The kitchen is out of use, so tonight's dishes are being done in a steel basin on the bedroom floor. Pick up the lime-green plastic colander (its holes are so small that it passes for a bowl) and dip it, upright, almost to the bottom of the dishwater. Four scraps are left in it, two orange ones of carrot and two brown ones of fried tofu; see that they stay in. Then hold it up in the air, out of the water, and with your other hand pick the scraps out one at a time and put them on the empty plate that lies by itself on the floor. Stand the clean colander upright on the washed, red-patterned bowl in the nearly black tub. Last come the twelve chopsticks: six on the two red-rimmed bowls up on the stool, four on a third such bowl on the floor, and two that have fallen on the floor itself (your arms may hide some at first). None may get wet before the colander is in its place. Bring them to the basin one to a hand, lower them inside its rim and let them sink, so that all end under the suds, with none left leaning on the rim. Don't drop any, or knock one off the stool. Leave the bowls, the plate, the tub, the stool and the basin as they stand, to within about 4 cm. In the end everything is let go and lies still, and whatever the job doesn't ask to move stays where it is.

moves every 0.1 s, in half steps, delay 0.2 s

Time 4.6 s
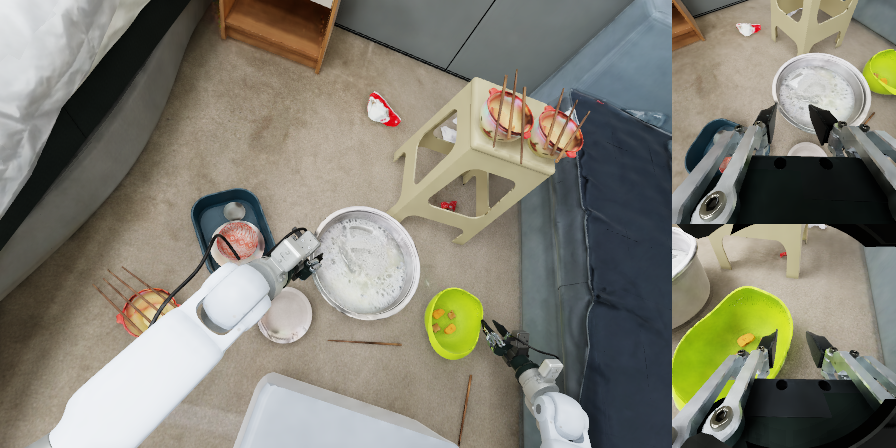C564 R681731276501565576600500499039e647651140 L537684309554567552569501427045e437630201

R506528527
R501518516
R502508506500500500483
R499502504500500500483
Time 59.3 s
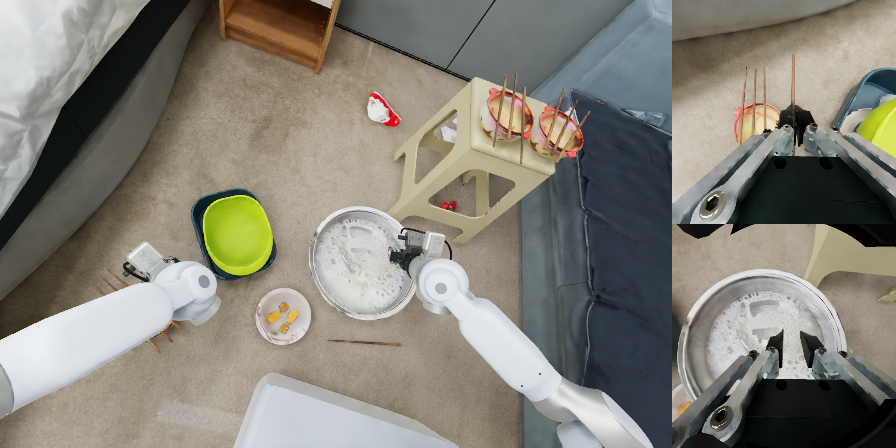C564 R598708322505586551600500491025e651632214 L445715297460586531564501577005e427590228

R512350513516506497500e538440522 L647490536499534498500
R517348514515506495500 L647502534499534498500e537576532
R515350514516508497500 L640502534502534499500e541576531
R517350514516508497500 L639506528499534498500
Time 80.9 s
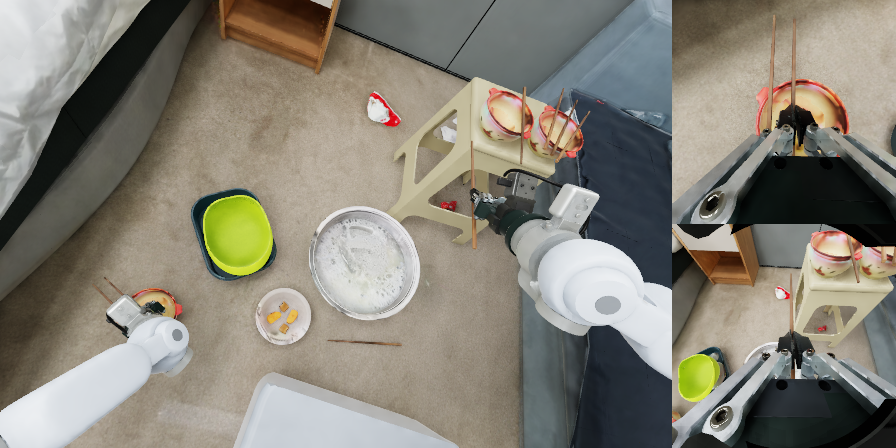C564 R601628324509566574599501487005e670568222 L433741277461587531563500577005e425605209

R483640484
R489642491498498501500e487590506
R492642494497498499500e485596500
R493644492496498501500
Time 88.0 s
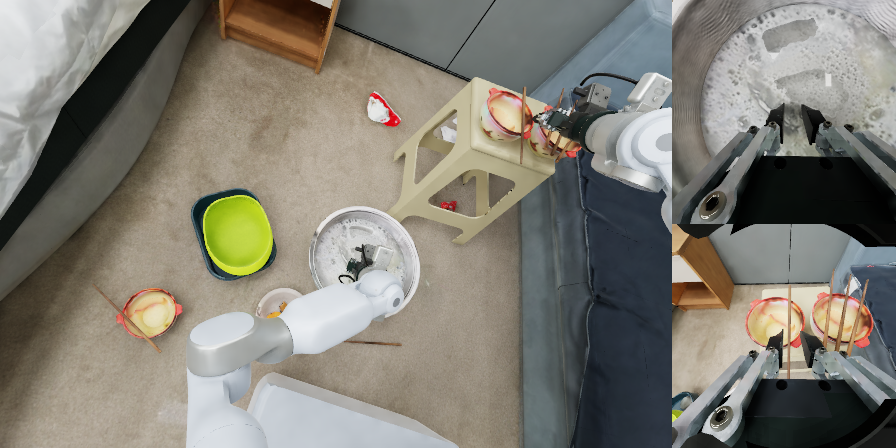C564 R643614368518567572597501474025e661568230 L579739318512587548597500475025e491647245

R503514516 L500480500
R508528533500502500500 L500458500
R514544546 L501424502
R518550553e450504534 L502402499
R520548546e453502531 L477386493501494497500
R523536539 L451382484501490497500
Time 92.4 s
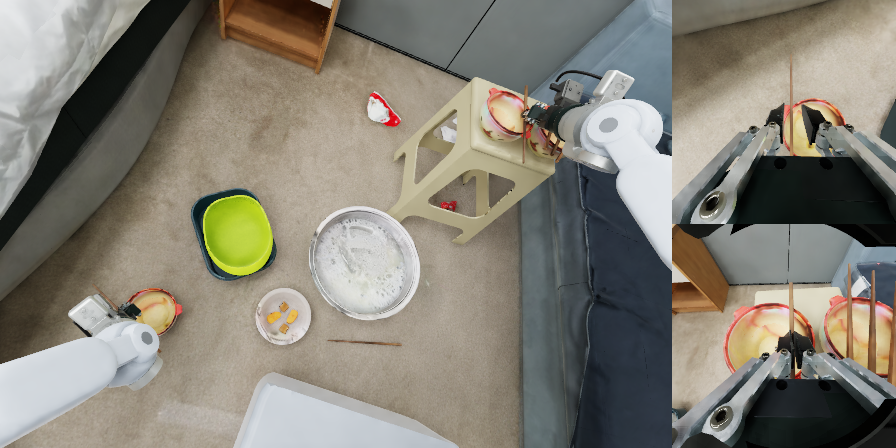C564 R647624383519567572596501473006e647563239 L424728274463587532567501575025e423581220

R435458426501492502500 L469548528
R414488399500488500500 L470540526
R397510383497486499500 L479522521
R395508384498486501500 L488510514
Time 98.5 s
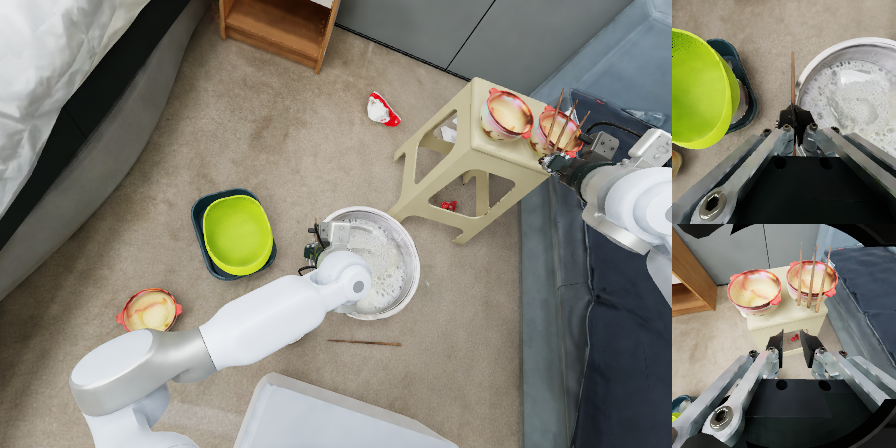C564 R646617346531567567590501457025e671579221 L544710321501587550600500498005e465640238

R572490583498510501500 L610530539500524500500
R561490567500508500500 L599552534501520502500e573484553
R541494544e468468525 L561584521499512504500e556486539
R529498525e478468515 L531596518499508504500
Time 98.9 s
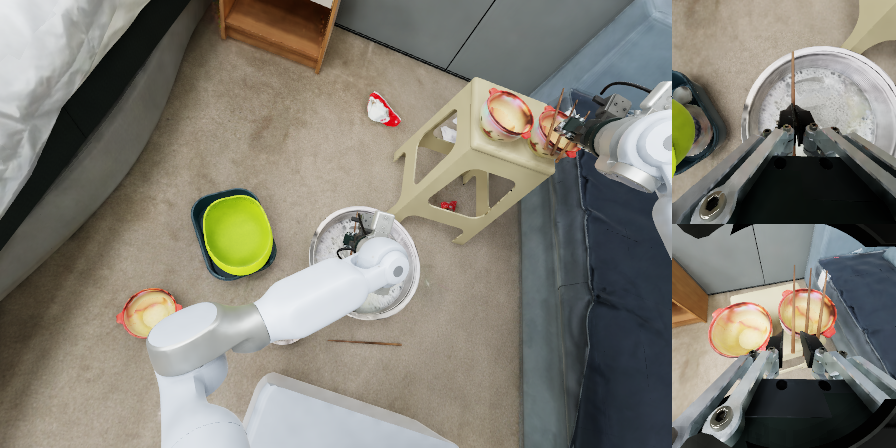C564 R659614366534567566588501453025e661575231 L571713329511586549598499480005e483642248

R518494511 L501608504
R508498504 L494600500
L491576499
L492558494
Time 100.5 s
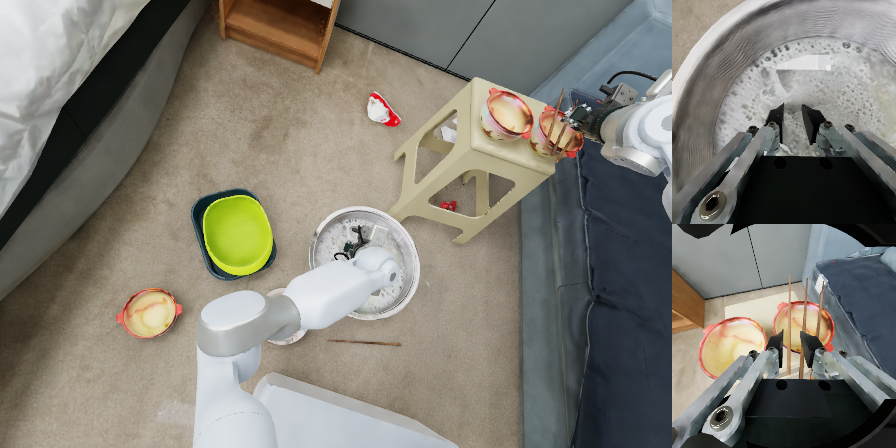C564 R663614370535567566588501452025e656568234 L577739332512587548597500475026e494642253

R507514515 L502480499
R515528529500502500500 L502460499
R526544536 L504424499502502499500
R531552541 L506400498502504499500
R534548536 L512396463504524499500
R532540528 L515402426506542500500
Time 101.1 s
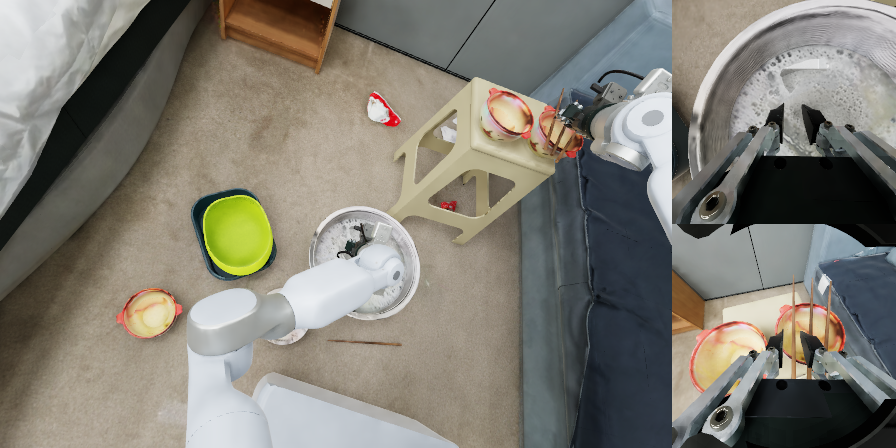C564 R665619377535566566588501452025e651570237 L576730330511587547597502475026e490640253

R526526517 L511446394507552502500e411450511
R518516509 L517478380507558502500e422444512
R511508503498502501484 L508496378508560504500
R504504501498502501484 L510496382508560504500
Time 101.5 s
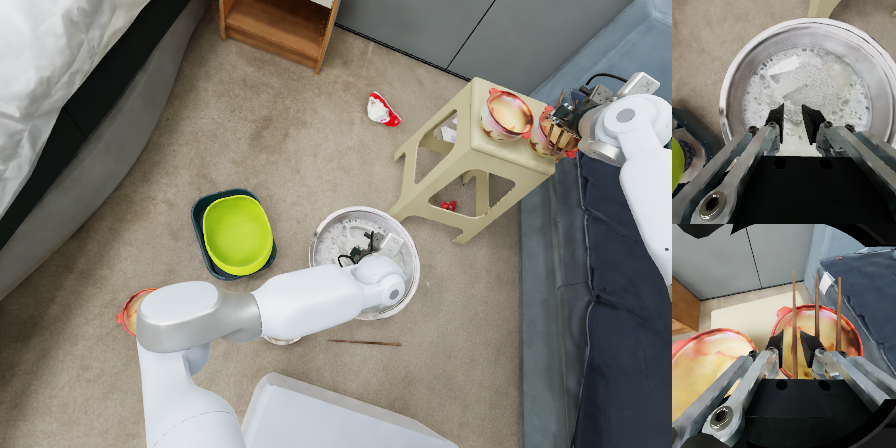C564 R669625383535567566588501452025e642573242 L577716315524586546585504448026e475632255

R504504499500502500485 L509502380506560505500
R501504497500500500493e502492499 L507504381506560505500e468446518
R499506498e502490499 L503520382506558505500e480450523
R501504497 L504530386506558505500
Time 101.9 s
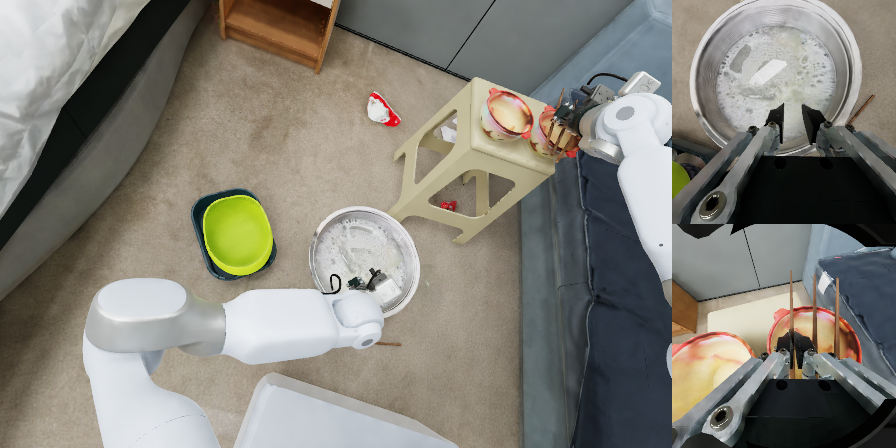C564 R670625383536567565587502451007e640573243 L578717290539585536555510417026e464624255

R497504499 L501550389504556505500
R499504498 L501560395506552505500
R500504500500500500506 L498562419505540503500
R499504498 L498556440503530503500
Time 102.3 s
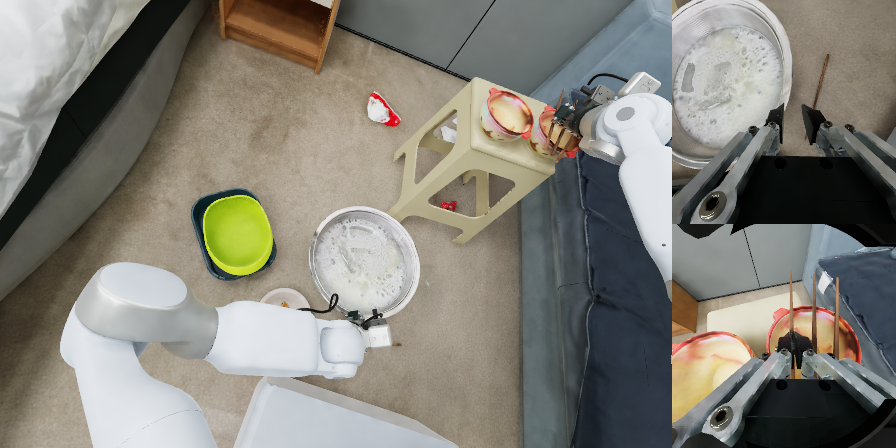C564 R670625383536567565587501451006e640572243 L579725266548585521516515402026e462618258

R499504498 L497538470503520503500e526498517
R497504499 L500524481501512502500e522494518
L500510500
hold
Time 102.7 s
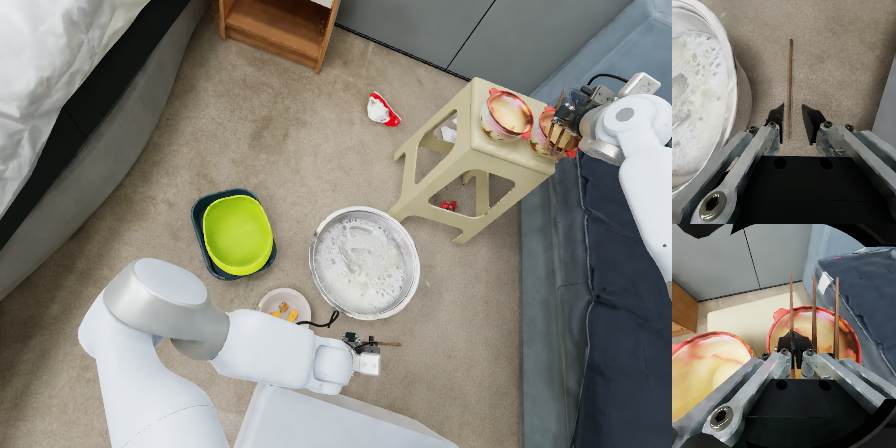C564 R670625383536567565587501451006e640572243 L578735254550585513496517402026e466619260

hold
hold
hold
hold
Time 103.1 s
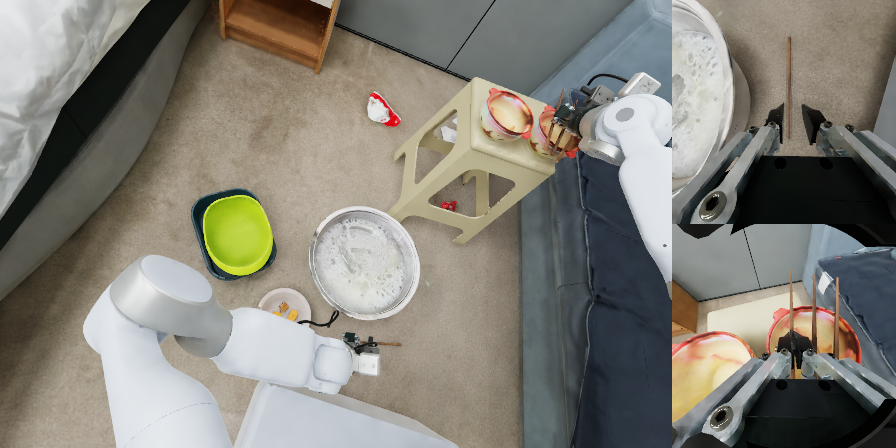C564 R670625383536567565587501451006e640572243 L578736254550586512495517402026e468619261

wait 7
R500482500 L511516501
R499460498 L520532504
R481434481502494499500 L530556508
R461416462504488499500 L536572516
R424444431502476499500 L536572516
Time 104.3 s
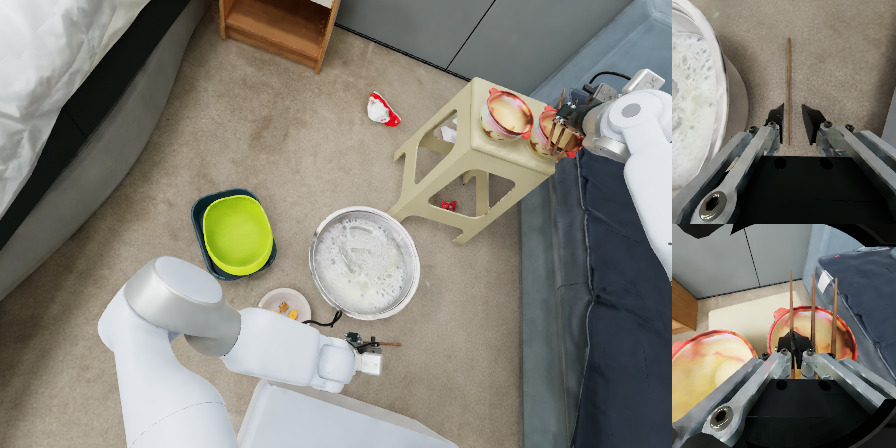C564 R669623381535568564587501451006e643570241 L582740254551585512494517402026e472622261

R389476413502468499500 L528566516
R379494399502464499500 L519548513
R378492397503464501500 L511532509
R384490396503466501500 L504514507
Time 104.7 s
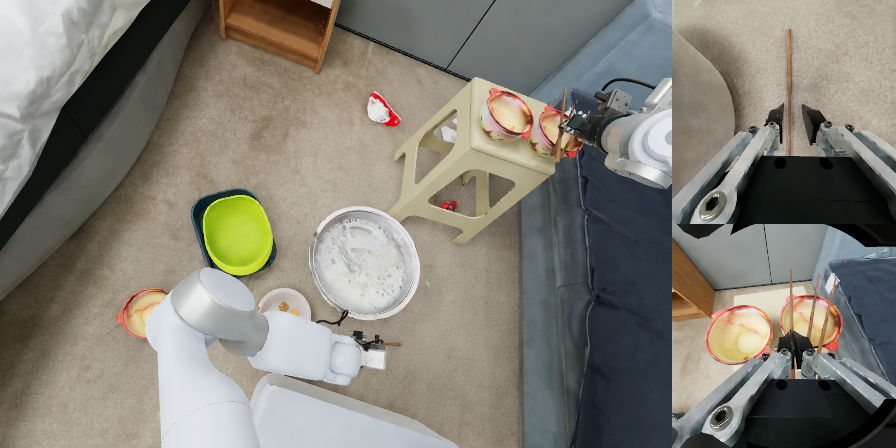C564 R657615366526568569594501465006e663563228 L589753256551585512494517402026e482629261

R388490394502466499500 L501504502
R390490394502466499500e543480436
R392488395502468499500e536482441
R395506398502468499500
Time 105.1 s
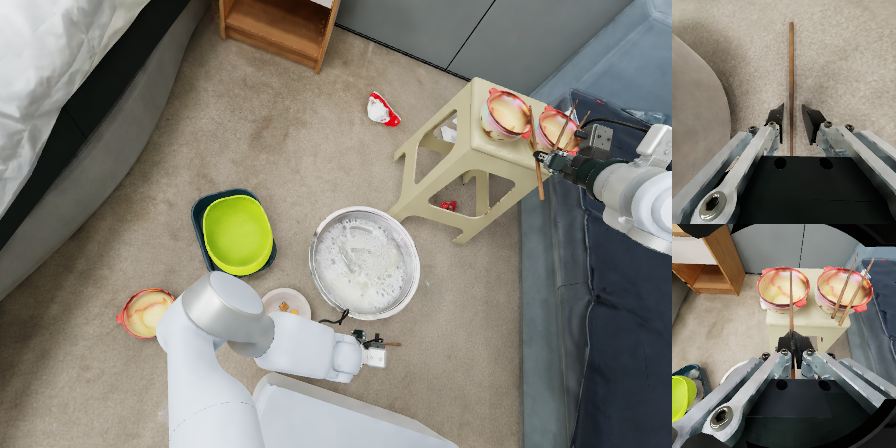C564 R635616344508568573599501488006e676562213 L590756257550586512494517402026e485631260

R394524401503466501500
R404558414503468501500
R413586428502470499500
R432614450500476500500
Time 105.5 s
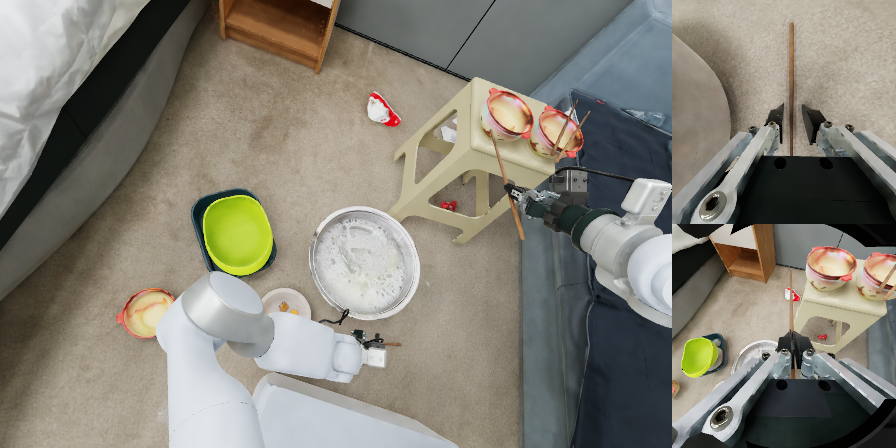C564 R614620325491567573599501511006e682563204 L591756257550586512494517402026e485631260

R447626470500482500500
R464638486498486501500
R469640495498486501500
R480640504500488500500
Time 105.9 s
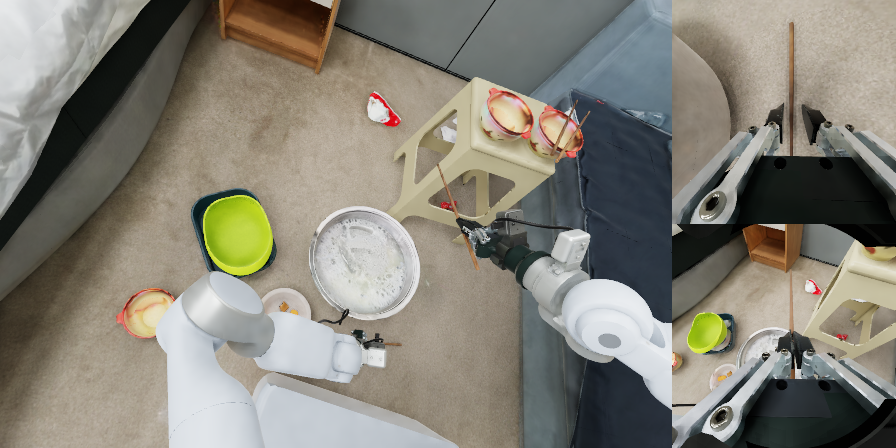C564 R601644316479567571596501527006e683572204 L591756257550586512494517402026e485631260

R479640506500490500500e481584520
R481640506500490500500e479592519
R479640506501490502500
R484640509500490500500
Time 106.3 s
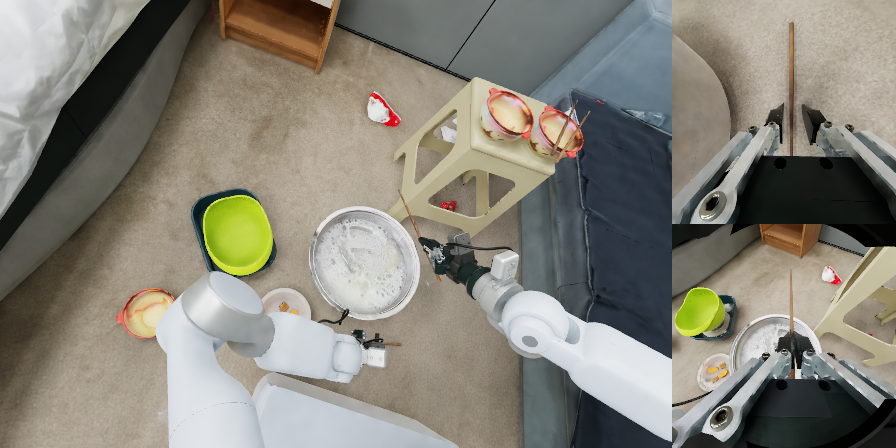C564 R594673315472567568593501537006e679586210 L590756257550586512494517402026e485631260

R488642508499490498500
R494632508501494497500e461582510
R499624509502496499500e461584502
R500614508
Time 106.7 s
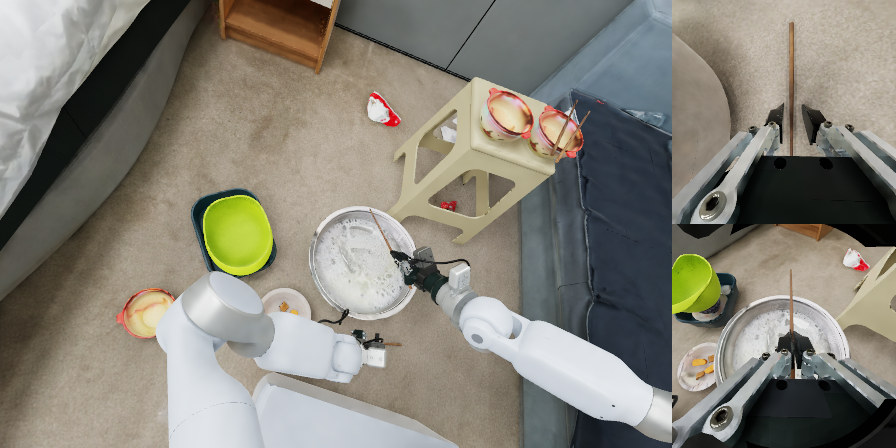C564 R589702315466568565589501545006e672602215 L590756257550586512494517402026e485631260

R505608511
R507602508
R509596508
R512570511e466550492
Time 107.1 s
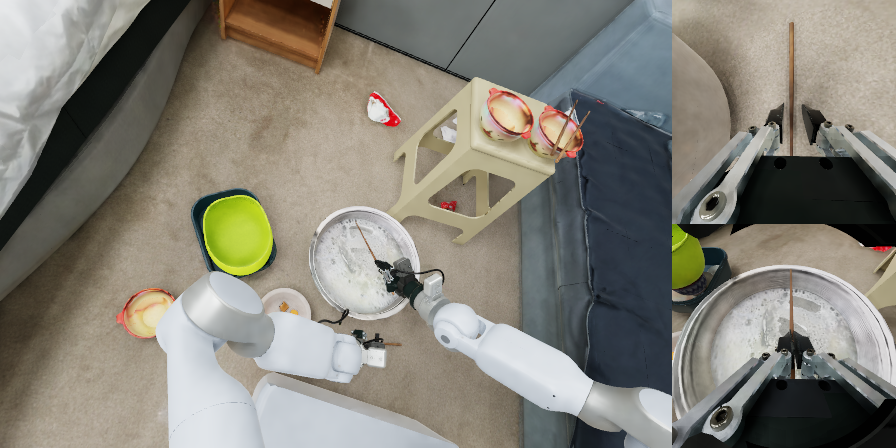C564 R587725315464567565589502546006e663617215 L590756257550586512494517402026e485631260

R511546509e476538491
R510518512502500499520
R505498511504500499520
R506490513504500499515
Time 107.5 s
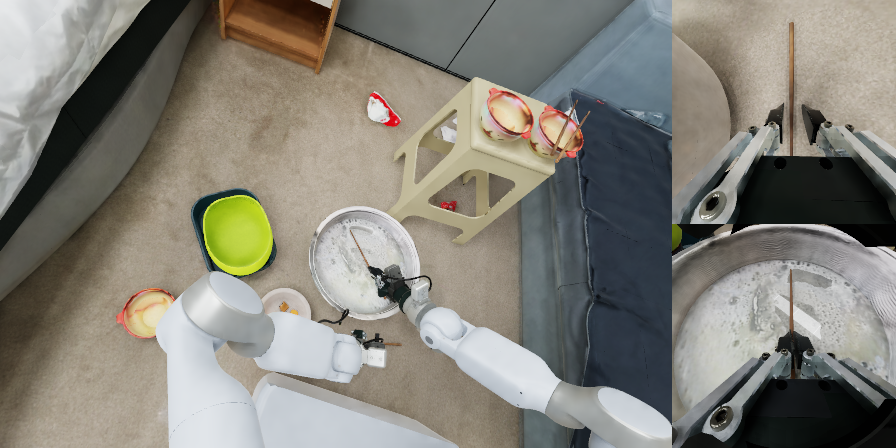C564 R588740315465568564589502546008e657626215 L590756257550586512494517402026e485631260

R501492510
R501492510
R503492510
R502492508
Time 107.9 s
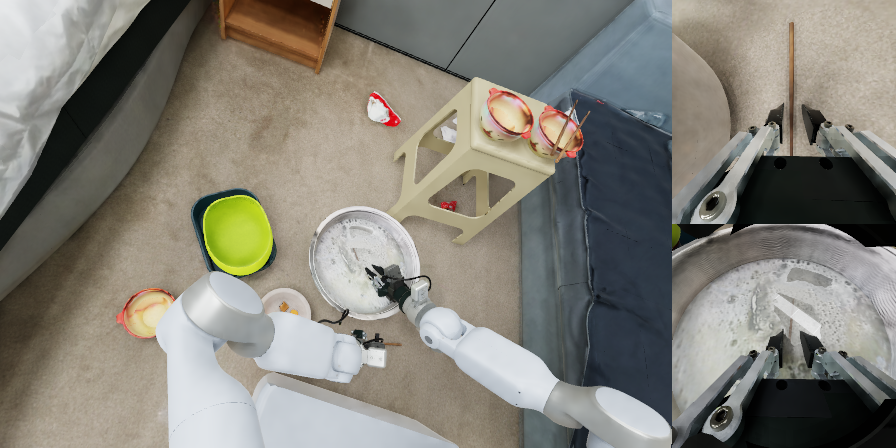C564 R588740315465568565589502546024e656626215 L590756257550586512494517402026e485631260

R501496504
hold
hold
hold
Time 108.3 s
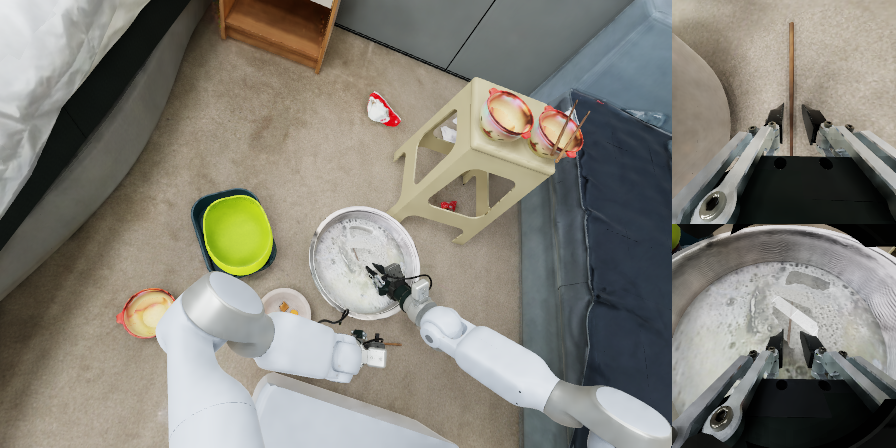C564 R588739316465567565588501547024e657625215 L590756257550586512494517402026e485631260

R500478500 L503506501
R500458500 L507512502
R499426503 L509512501
R496406501501502502500 L507508502
R505378503501508502500 L503504503502500499484
R511366501499510503500e556458464 L500504500500500500484
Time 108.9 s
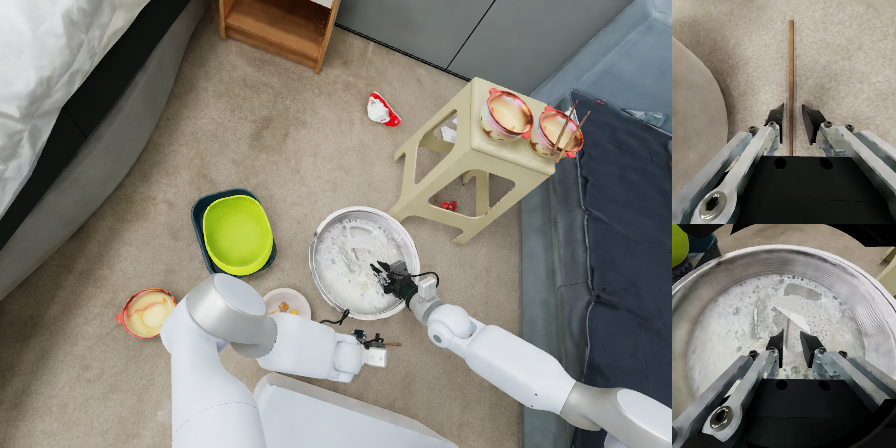C564 R590729316466567566589500546024e662620214 L592757258550586512494517402026e486632260

R522360504501516502500e553466456 L500502500500500500485
R535362504503524503500 L500502500500500500493
R540366500501528504500
R545368503501530502500
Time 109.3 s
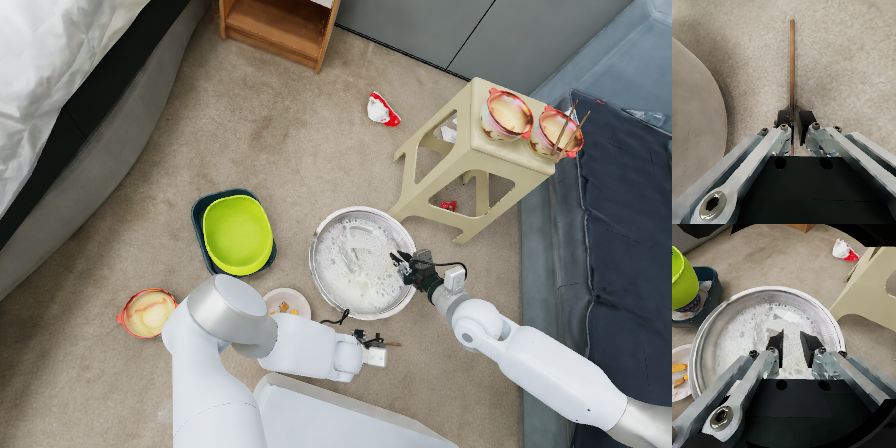C564 R596703317474568569594500535024e673611208 L592758258550585512495517402007e486633259

R545368505503530501500
R548368506503530501500e516488478
R550370506502530499500e512490486 L500500500500500500507
R550372506501530502500
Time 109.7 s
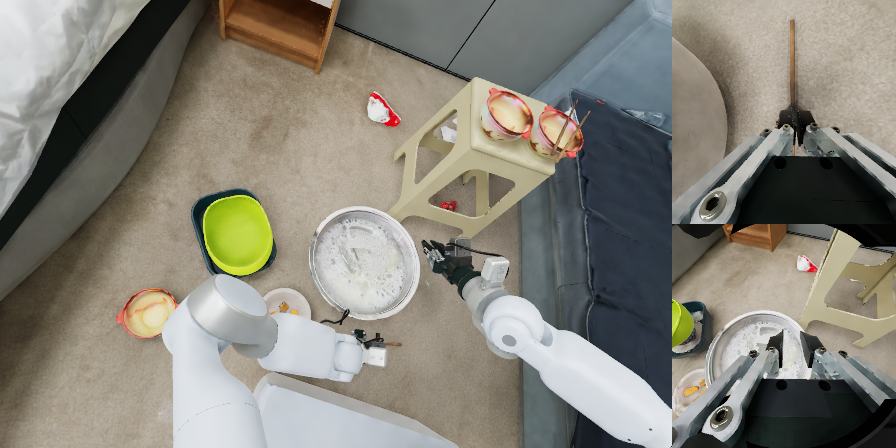C564 R608677318491567573599501512024e679604203 L592758258551585512495518402005e486633259

R550370506501530502500
R555366508504530501500
R556370512504530499500
R558374518502530499500
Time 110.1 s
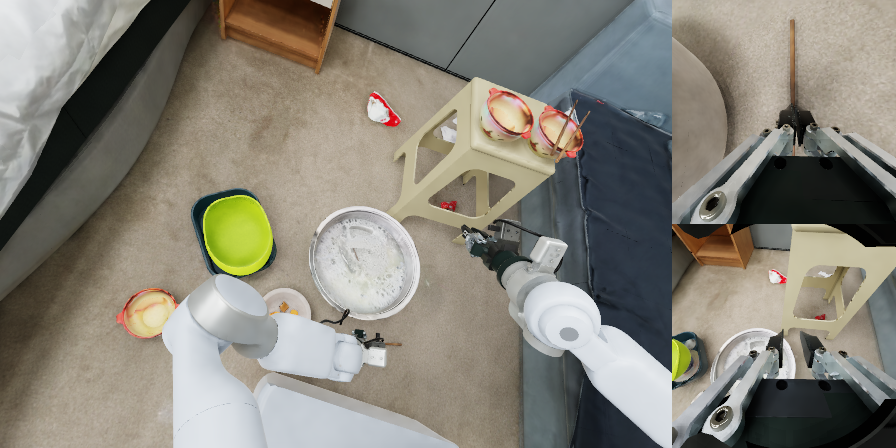C564 R620652319508568573599501488024e680600203 L592758258551585512495518402005e486633259

R566384538503530501500
R578396556502530499500
R587422578500528500500e479438546
R587440592500524500500e475436548
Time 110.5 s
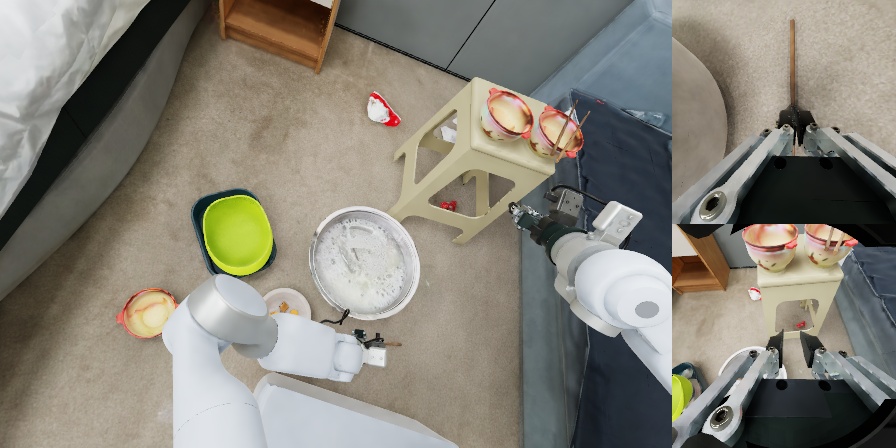C564 R634628324524567570594501467024e679591209 L592758258551585512495518402005e486633259

R595464603500522500500
R590480608500518500500
R589488606498518501500
R588488601498518501500e443460559
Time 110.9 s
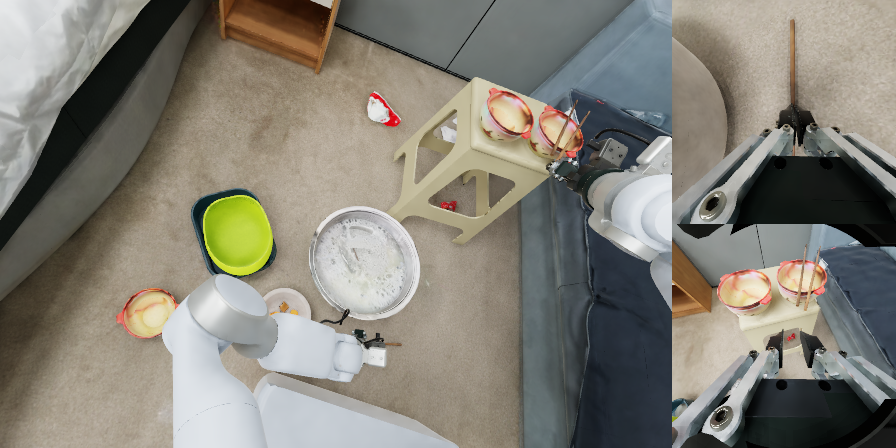C564 R650616343534567566588502453024e673581219 L592758258551585512495518402005e486633259

R573490582500516500500e446460550
R566492565499514498500
R545496543499508498500
R530498524500506500500
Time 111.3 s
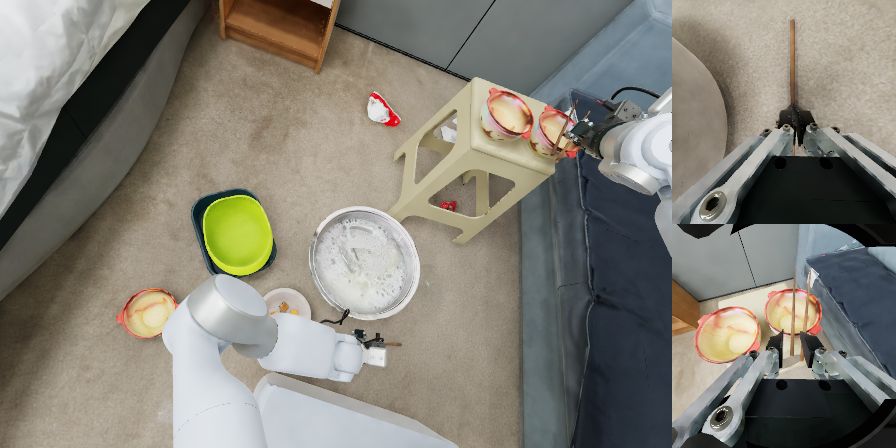C564 R664614362540567563584502445024e662575230 L592758258551585512495518402005e486633259

R516500510
R505502503e495488504
Re498488501
hold
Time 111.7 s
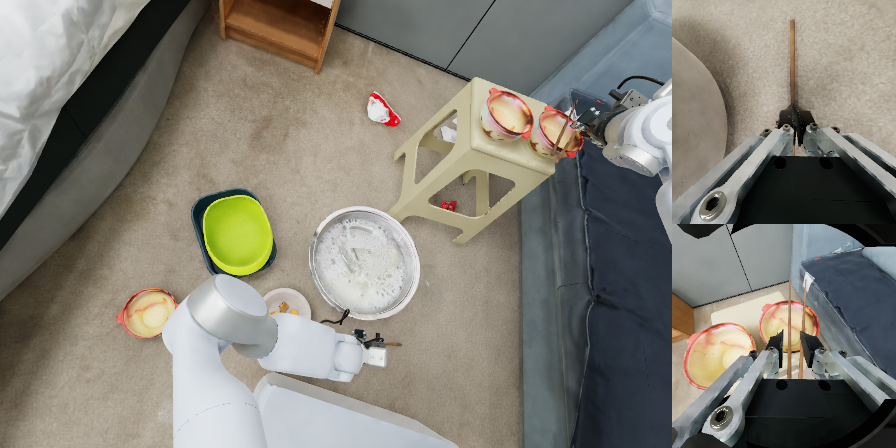C564 R669614367542567561582502442024e657574234 L592758258551585512495518402005e486633259

hold
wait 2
R510516512 L499480498
R518528526 L499460498
R527544533 L505426496
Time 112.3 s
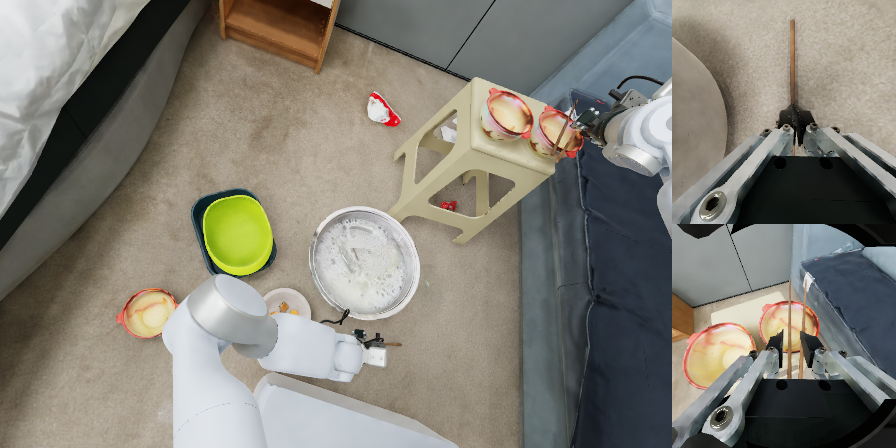C564 R669614368542567562582502442024e657573234 L592757258550586512495517402005e486632260

R533550538 L511402495
R533546532 L513386494
R531540526 L512382492
R522526516e460498521 L505388524499490496500
